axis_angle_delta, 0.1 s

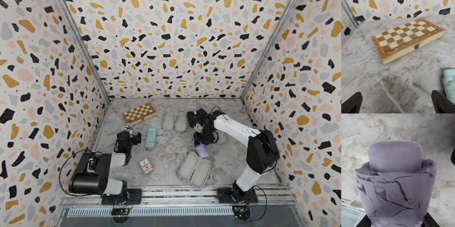R 251 -127 109, -10 15 -98, 21 -96 -16, 54. L 351 304 82, 89 9 -44, 7 -100 -7, 94. Camera -145 62 870, 64 -2 -77, -1 -100 1

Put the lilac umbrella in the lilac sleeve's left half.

right position: -2.2 1.5 1.9; rotation: 0.47 -0.04 -0.88 15.3; gripper: 1.3
